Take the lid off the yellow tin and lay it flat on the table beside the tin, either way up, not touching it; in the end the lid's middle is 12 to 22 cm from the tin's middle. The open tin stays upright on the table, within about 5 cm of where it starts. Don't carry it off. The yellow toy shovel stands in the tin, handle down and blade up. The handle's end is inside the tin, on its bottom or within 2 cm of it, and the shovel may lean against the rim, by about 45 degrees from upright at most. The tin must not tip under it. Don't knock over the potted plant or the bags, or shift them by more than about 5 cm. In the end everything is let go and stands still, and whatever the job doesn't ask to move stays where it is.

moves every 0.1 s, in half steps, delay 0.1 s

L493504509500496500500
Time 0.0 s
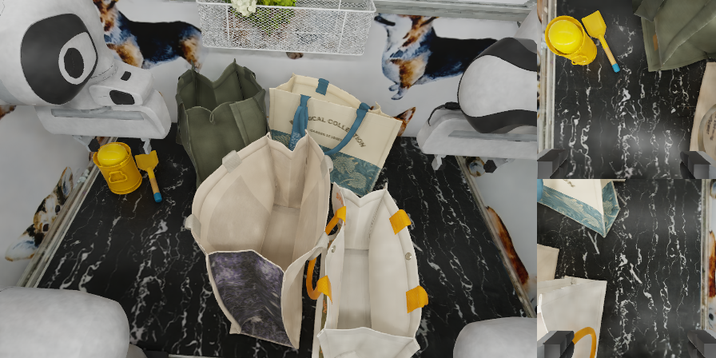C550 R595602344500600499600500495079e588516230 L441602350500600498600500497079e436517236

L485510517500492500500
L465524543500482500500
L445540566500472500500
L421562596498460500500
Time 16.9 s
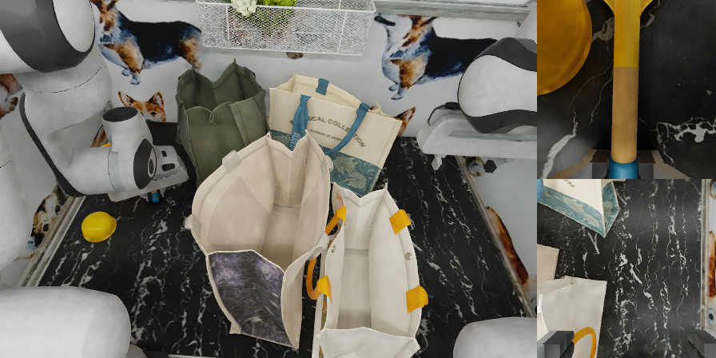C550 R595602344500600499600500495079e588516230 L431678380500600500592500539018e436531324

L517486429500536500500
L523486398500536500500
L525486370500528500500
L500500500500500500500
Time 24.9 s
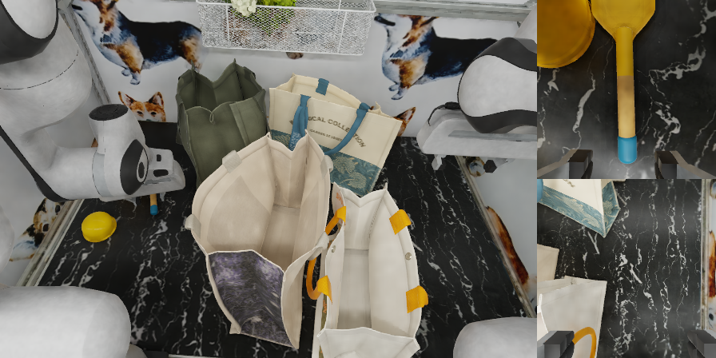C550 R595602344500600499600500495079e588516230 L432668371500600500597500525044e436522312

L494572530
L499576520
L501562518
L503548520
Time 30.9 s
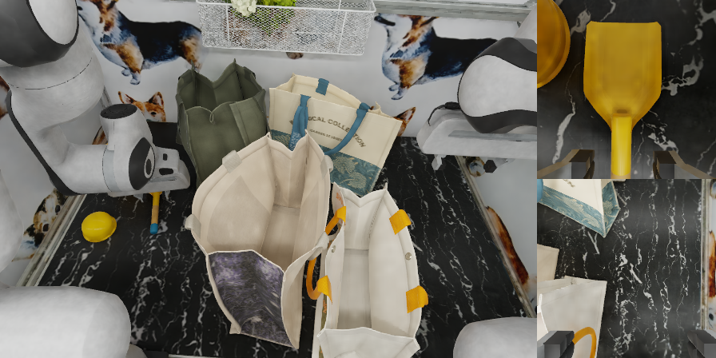C550 R595602344500600499600500495079e588516230 L433674375500600498598500518041e436526318

L493528511
L495520510
L495516510504502502495
L495514508504502502495
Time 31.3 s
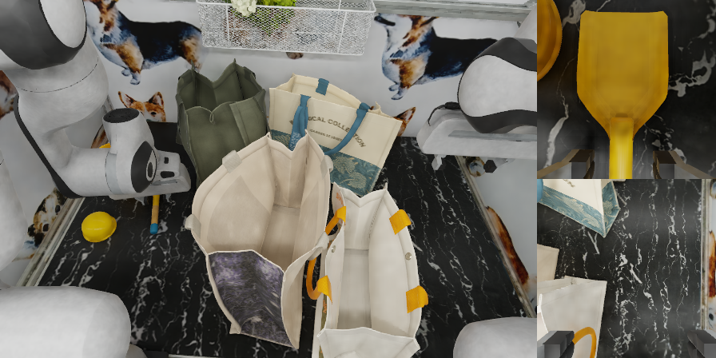C550 R595602344500600499600500495079e588516230 L433676375500600498598500518040e436528321

L494516506504502502491
L494514504502502500491
L496510502500502500491
L498504502500502500491
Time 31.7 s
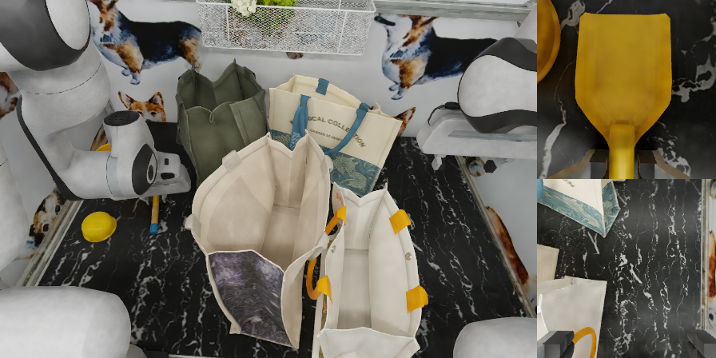C550 R595602344500600499600500495079e588516230 L433678376500600500598500518020e436530322

L498494500500502500495
L498494498500502500492
L498494498500500500493
L498494498500500500495
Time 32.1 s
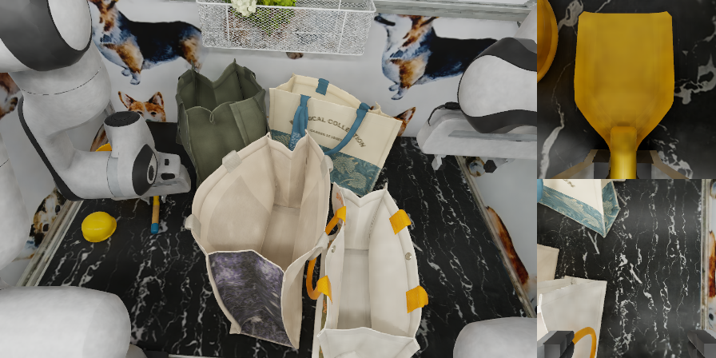C550 R595602344500600499600500495079e588516230 L433678376500600500598500518016e436530323

L498494498500500500495
L498482498500500500506
L500470498
L500436498
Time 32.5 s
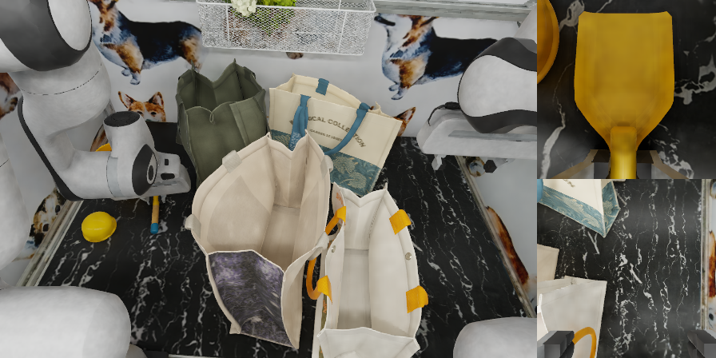C550 R595602344500600499600500495079e588516230 L433678376500600500598500518016e436530322

L500404496
L502366494
L503340490
L505334482
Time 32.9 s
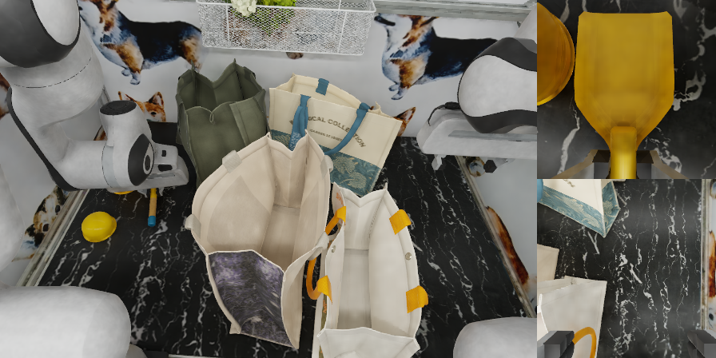C550 R595602344500600499600500495079e588516230 L432668379500600500598500518016e436524314

L508338473
L512372467
L514404465
L516444465
